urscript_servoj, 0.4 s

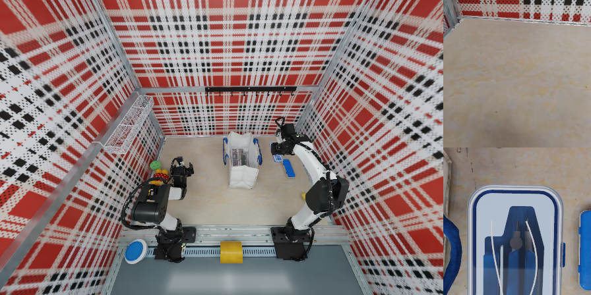R joints 5 97 93 -58 2 4, 412 -274 219, 46 0 -89, 2 -100 0, 52. L joints -4 90 21 49 -15 -2, 388 321 108, 93 19 -32, 19 -98 -3, 91. Camera -122 58 895, 64 0 -77, 0 -100 -1
servoj([0.0859, 1.6912, 1.6158, -1.0153, 0.0332, 0.0616]) # right
rq_move(109) # right
servoj([-0.0676, 1.5622, 0.3630, 0.8627, -0.2641, -0.0434]) # left
rq_move(0) # left

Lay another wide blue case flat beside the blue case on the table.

servoj([0.0094, 1.6904, 1.4049, -0.7999, -0.0116, -0.0117]) # right
rq_move(141) # right
